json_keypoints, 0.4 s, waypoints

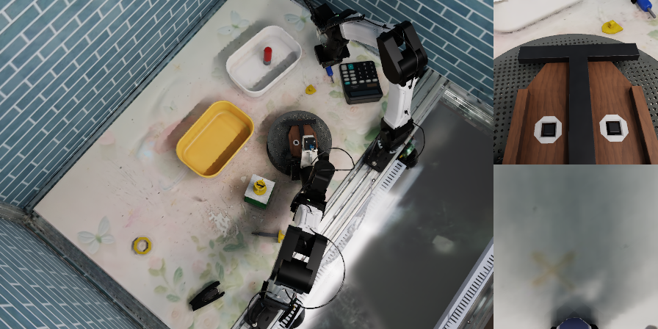R 318 -410 14, 0 0 -100, -60 -80 0, 17. L 192 -93 81, 59 -63 -49, -73 -68 0, 84. Camera 72 344 1417, 17 -21 -96, -79 -62 0
{"right": {"points": [318.1, -410.3, 133.8, 329.3, -395.3, 13.8, 307.2, -425.0, 13.8]}, "left": {"points": [121.0, -16.7, 140.6, 154.5, -128.4, 81.3, 230.2, -57.2, 81.2]}}

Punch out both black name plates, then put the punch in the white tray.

{"right": {"points": [317.1, -409.1, 150.8, 322.2, -400.0, 30.9, 310.3, -416.1, 30.8]}, "left": {"points": [120.6, -14.0, 154.4, 166.6, -108.0, 87.8, 212.8, -65.9, 89.8]}}
